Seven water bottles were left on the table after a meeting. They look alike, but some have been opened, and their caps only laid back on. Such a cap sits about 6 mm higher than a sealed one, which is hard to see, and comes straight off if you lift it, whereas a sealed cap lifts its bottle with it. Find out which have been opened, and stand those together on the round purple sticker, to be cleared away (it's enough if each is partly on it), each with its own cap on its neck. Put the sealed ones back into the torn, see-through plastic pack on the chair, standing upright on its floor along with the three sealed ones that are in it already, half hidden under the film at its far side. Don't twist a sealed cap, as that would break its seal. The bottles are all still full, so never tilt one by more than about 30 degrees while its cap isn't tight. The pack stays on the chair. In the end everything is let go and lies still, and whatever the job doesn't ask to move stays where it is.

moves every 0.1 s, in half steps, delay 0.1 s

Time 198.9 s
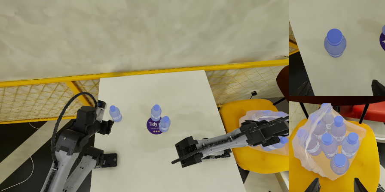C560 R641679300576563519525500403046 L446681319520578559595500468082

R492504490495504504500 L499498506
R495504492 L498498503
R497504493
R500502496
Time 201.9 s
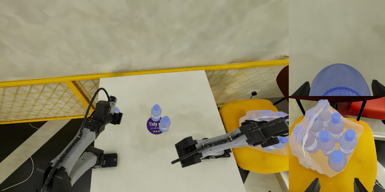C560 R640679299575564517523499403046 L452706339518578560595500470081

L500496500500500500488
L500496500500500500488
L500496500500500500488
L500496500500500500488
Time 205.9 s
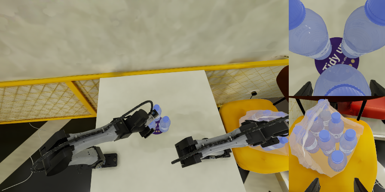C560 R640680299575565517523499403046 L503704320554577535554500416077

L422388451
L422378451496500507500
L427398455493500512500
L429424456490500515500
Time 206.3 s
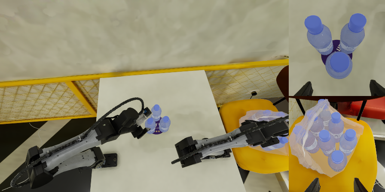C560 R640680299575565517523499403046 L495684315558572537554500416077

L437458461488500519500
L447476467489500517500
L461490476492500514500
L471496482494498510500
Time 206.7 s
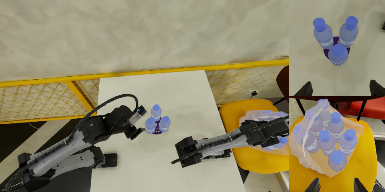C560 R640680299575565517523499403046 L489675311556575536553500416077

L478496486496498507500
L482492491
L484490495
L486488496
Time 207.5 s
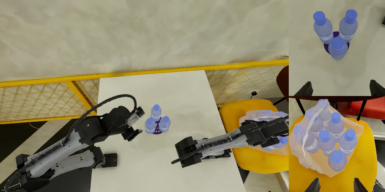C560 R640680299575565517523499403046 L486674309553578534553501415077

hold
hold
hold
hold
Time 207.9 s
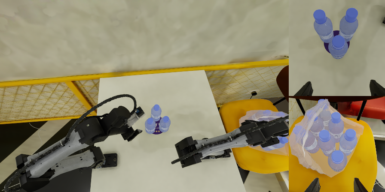C560 R640680299575565517523499403046 L486674309553578534554501416077

hold
hold
hold
hold
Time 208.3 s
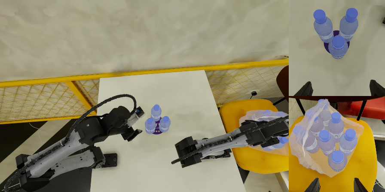C560 R640680299575565517523499403046 L486674309553578534554501416077

hold
hold
hold
hold
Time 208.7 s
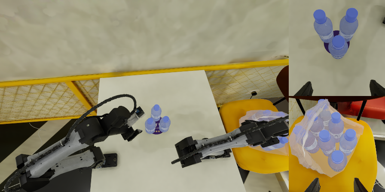C560 R640680299575565517523499403046 L486674309553578534554501416077

hold
hold
hold
hold
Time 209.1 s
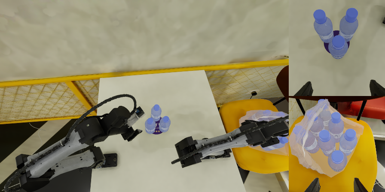C560 R640680299575565517523499403046 L486674309553578534554501416077

done
